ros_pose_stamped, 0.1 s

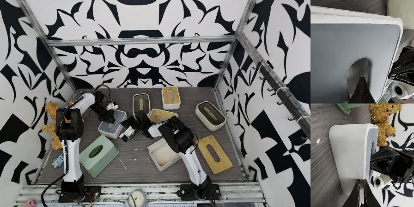R 380 126 60, 31 88 -36, 11 34 93, 9. L 399 188 48, -21 -53 -82, -27 -78 57, 1. Camera -133 -87 888, 63 0 -77, -1 -100 -1
right_pose: {position: {x: 0.3801, y: 0.1258, z: 0.0599}, orientation: {x: 0.136, y: 0.814, z: 0.557, w: 0.100}}
right_gripper: {position: 0.0089}
left_pose: {position: {x: 0.3995, y: 0.1877, z: 0.0475}, orientation: {x: 0.941, y: -0.161, z: -0.059, w: 0.290}}
left_gripper: {position: 0.0009}

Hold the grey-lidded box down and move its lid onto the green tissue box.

right_pose: {position: {x: 0.3762, y: 0.1232, z: 0.0443}, orientation: {x: 0.142, y: 0.822, z: 0.544, w: 0.090}}
right_gripper: {position: 0.0082}
left_pose: {position: {x: 0.3943, y: 0.1768, z: 0.0616}, orientation: {x: 0.928, y: -0.159, z: -0.067, w: 0.331}}
left_gripper: {position: 0.0263}
